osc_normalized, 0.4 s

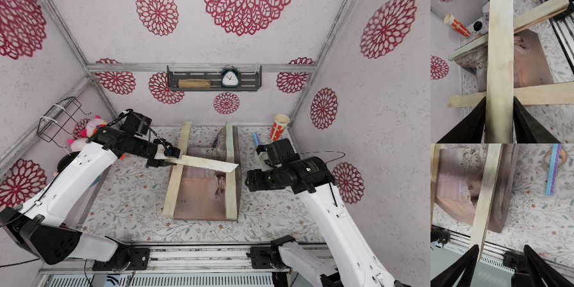R 207 -214 256, 33 26 -91, 15 -96 -22, 74. L 301 94 275, 20 -63 -75, -89 19 -40, 38. Camera -59 -61 796, 64 -1 -77, -1 -100 0

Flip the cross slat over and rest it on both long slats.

[-0.072, -0.167, 0.309, 0.158, -0.560, 0.265, -0.59, 0.000, 0.009, 0.119, -0.209, -0.628, -0.158, 0.43]
